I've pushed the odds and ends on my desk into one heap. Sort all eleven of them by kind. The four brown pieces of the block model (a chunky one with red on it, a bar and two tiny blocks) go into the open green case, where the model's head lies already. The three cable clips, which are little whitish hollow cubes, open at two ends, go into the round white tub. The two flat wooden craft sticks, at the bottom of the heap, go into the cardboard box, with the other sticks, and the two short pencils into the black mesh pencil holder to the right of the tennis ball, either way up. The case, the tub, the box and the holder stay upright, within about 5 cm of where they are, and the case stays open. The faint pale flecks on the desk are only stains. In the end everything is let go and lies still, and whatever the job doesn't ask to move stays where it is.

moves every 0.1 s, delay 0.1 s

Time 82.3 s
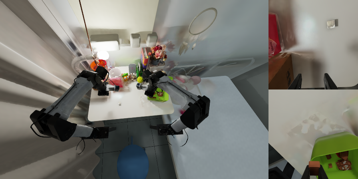C565 R536653311498600493544507590015 L452647311510599502506502400036

R537495490495489498490 L511500495505494501500
R538496490495488497490 L512502496505493500500
R546497489494487497490 L514506494505493501500
R538496489495490497490 L512502497505495500500
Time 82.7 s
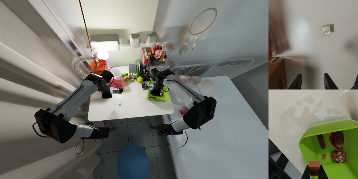C565 R548653311500599489537510592015 L456652307506600500510499400036

R537496489495489497490 L512502499505494500500
R538496489495488497490 L513504499505494500500
R543497488494487497490 L514509496503494500500
R542496488494489497490 L516513494502494501500
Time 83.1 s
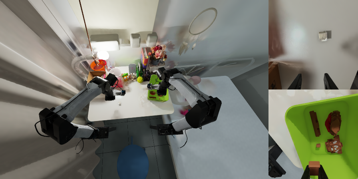C565 R560653312503599487530512595015 L460656304504600500514500401036

R534496487494489497490 L516513497502493501500
R526496487494490497490 L514514498502493501500
R516496487495492498490 L512511499502494500500
R508496487496494499490 L510508500502494500500
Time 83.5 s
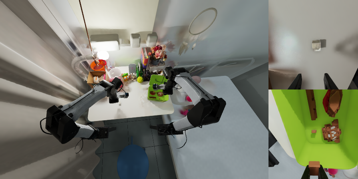C565 R571653313506599485524513596015 L465662301501600498518498402036

R504496487496496499490 L508505502503495500500
R502496487496498499490 L507503502503496500500
R502496487497499499490 L505503502503497500500
R502496488497499499490 L505503502502497499500
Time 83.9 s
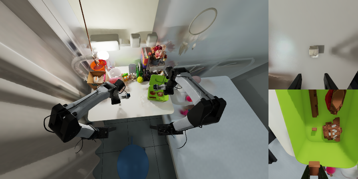C565 R572653312507598484520514597015 L468664300500600498521498402036

R502497489 L506503501
R501498492 L506503501502498500500
R501500495 L505501501
R500500498 L503499502
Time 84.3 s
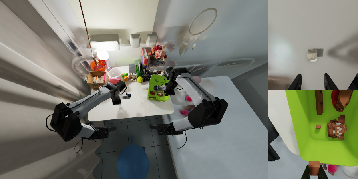C565 R572652310508598482520516597015 L469666299499600497523498403036

L501498503
L500497504
L500497504
L500497503
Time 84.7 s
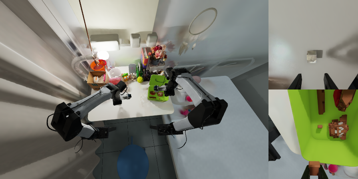C565 R572652309508598481520517597015 L470667299499600498524498403036

L500497502
L500497502
L500496501
L501496501
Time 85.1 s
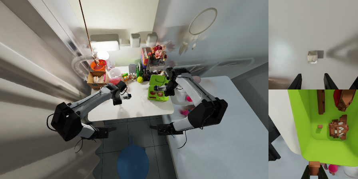C565 R572652309508598481520517597015 L470667299499600498524499403036

L501496501
L500496501
L500497501
L501498500
hold
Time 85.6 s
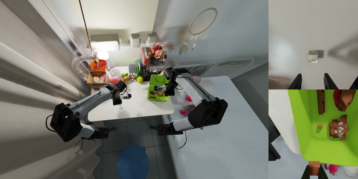C565 R572652309508598481520517597015 L470666299499600499524500403036

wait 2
R500512501499499500490 L500513500499501499500
R500523501499498500490 L500527499
R500537501498496499490 L500533499
R500546503498495498490 L501533499
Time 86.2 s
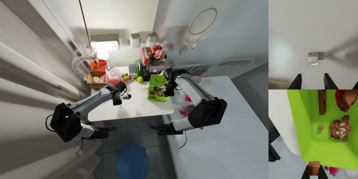C565 R572655308509598480520518596015 L469669299500600500524500403036

R500539507499495499490 L504525502
R499538508499495499490 L504522502
R498537509499494499490 L503521501
R498536506499494499490 L502518499
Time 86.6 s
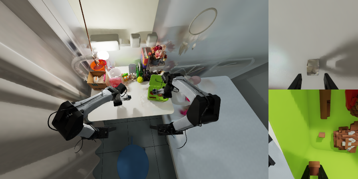C565 R573665308511597478517520597015 L470675299500600501524501403036

R498535504498494499490 L501515498498502501500
R497525504499495499490 L501512498498502501500
R498516504500496499490 L500511498498502501500
R498511503499497500515 L499511497497502501500
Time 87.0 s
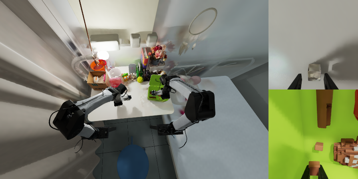C565 R573672309512597478514520597015 L470676300501600502524502403036

R498509501499498500515 L498511496497502501500
R498509500498498500513 L498509496497502501500
R498509500 L499505497
R499508499
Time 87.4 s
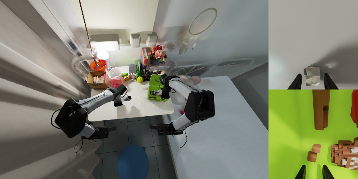C565 R573673310512597479514520597028 L469679299500600500523500403036

R499505499
R500502499
hold
R500489499501501500500 L501500499499500500464
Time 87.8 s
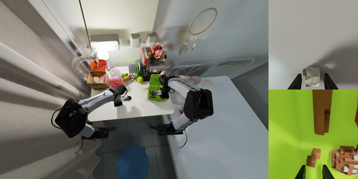C565 R573675310513597478512521597028 L470679299500600500522500402036

R500478499501502501500 L501500500500500500464
R500463499502504501500 L501500500500499500482
R499449500504506502500 L500499500500499500482
R499449501505506502500 L500499500500499500482
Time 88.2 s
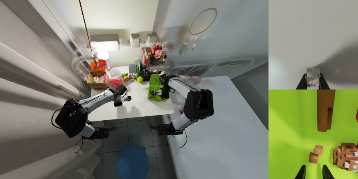C565 R573671309513596477512522597028 L470679299500600499522499402019

R500445495505510503500 L500489500
R500444489504513504500 L500479500
R500447481505518505500 L499466503502495499490
R501452476507523505500 L500455506505491497490
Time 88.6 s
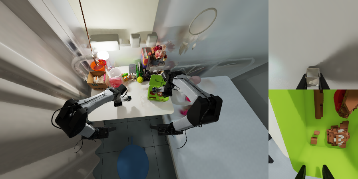C565 R572658311510598483517515597028 L470678299499600498522498402019

R501460472507525506500 L498454509508485496490
R500467471507526506500 L496458511511479495490
R500475473505524506500 L493467513511475495490
R499480477504522505500 L491471517512472495490
